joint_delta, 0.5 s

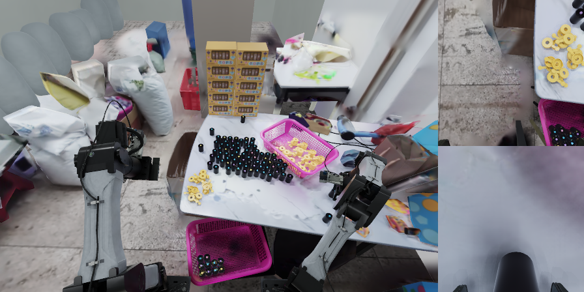R joints -39 142 124 -77 -8 -106, 374 -501 31, 3 15 -99, 92 -39 -3, 62. L joints 14 76 99 -83 7 12, 276 276 318, 50 1 -87, 0 -100 0, 92. Camera -96 19 846, 68 2 -74, 3 -100 0

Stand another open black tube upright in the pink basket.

R501488496502500500501
